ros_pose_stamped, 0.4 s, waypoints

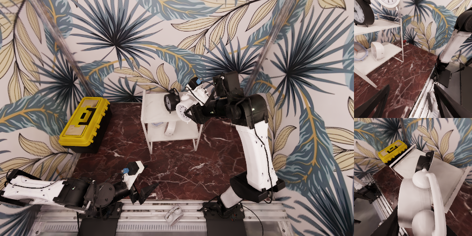R 280 -125 450, 48 60 -64, 71 -69 -12, 42. L 78 34 300, 52 -79 -32, -81 -58 11, 84. Camera -104 -67 889, 62 -1 -78, 0 -100 1
right_pose: {position: {x: 0.2801, y: -0.1247, z: 0.4500}, orientation: {x: -0.845, y: -0.328, z: -0.366, w: 0.213}}
right_gripper: {position: 0.0418}
left_pose: {position: {x: 0.0779, y: 0.0342, z: 0.3001}, orientation: {x: 0.738, y: -0.342, z: 0.495, w: 0.305}}
left_gripper: {position: 0.0835}

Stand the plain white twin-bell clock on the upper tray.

right_pose: {position: {x: 0.3242, y: -0.1599, z: 0.4589}, orientation: {x: -0.860, y: -0.256, z: -0.399, w: 0.188}}
right_gripper: {position: 0.0225}
left_pose: {position: {x: 0.0326, y: 0.0246, z: 0.2296}, orientation: {x: 0.781, y: -0.352, z: 0.442, w: 0.267}}
left_gripper: {position: 0.0844}
